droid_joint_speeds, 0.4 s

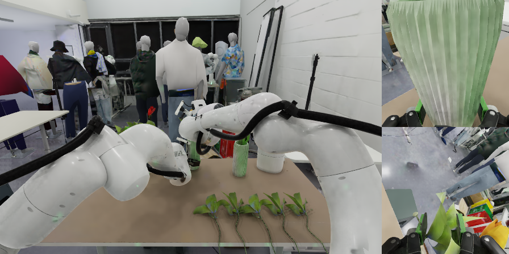R joints 25 37 8 -84 23 188 -73, 799 14 241, 79 46 -41, 60 -43 68, 48. L joints -64 51 42 -87 -153 153 128, 743 -30 47, 75 -57 -35, -61 -80 0, 73. Camera -304 -32 606, 94 1 -33, 1 -100 -1

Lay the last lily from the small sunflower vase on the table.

[-0.78, 0.02, 0.98, -0.06, -0.23, -0.09, -0.40, 0.91, 0.00, 0.00, 0.00, 0.01, 0.00, 0.00, 0.00, 0.61]
